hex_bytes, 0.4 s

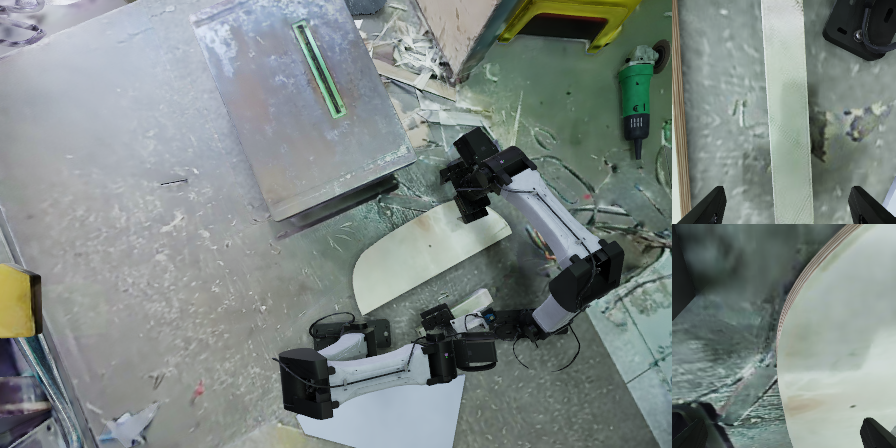R 295 986 156, -17 98 -13, 39 -6 -92, 94. L 270 969 -149, 33 94 11, 46 -6 -88, 78. Camera 1072, 0 100 10, 100 0 0

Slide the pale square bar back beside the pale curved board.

7A978C8417148637F00037EC8807FB8207E980D314
